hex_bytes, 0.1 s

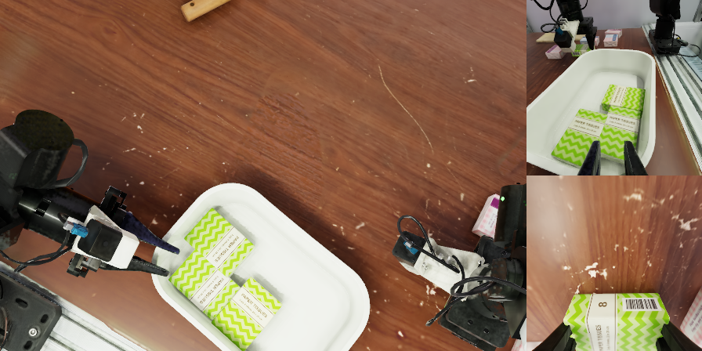R 254 750 10, 7 100 -3, 49 -1 87, 63. L -116 695 48, 87 31 -39, -43 6 -90, 20. Camera 774, 0 98 21, 100 0 0

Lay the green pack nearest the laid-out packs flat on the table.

8008008008008008006EA800800800800800800CA9
